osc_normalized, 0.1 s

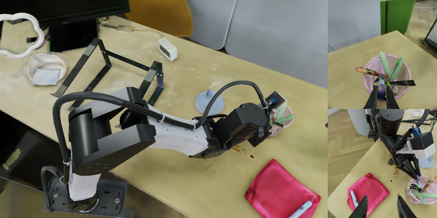R 151 -184 226, -12 86 -49, 99 8 -10, 41. L 243 -85 112, 56 -72 -40, -79 -61 -2, 12. Camera -75 148 695, 48 8 -87, 9 -100 -4

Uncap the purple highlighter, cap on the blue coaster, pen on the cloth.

[0.000, 0.000, 0.000, 0.000, 0.000, 0.000, 0.09, -0.005, 0.013, 0.033, 0.000, 0.000, 0.000, 1.00]
